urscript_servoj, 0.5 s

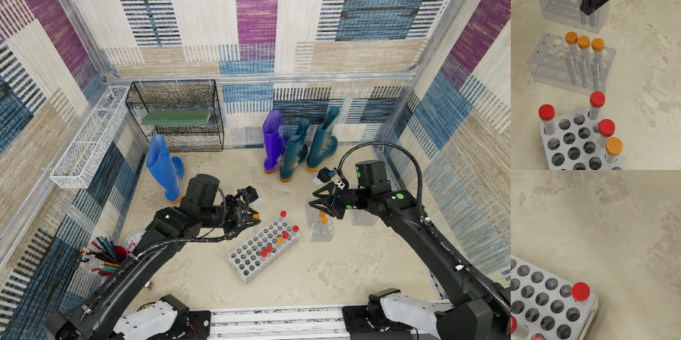R joints 13 68 62 -39 -38 -33, 288 -127 248, 38 73 -57, 89 -46 0, 35. L joints -33 63 63 -40 35 26, 214 58 280, 22 -82 -53, -96 -27 1, 20. Camera -107 58 887, 63 -1 -78, -3 -100 -1
servoj([0.2309, 1.1933, 1.0838, -0.6803, -0.6669, -0.5732]) # right
rq_move(159) # right
servoj([-0.5699, 1.1041, 1.1075, -0.6928, 0.6062, 0.4451]) # left
rq_move(199) # left

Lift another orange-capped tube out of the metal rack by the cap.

servoj([0.3179, 1.5847, 1.4385, -0.8683, -0.9509, -0.9114]) # right
rq_move(156) # right
servoj([-0.4246, 1.3776, 1.3309, -0.7415, 0.7605, 0.6149]) # left
rq_move(211) # left
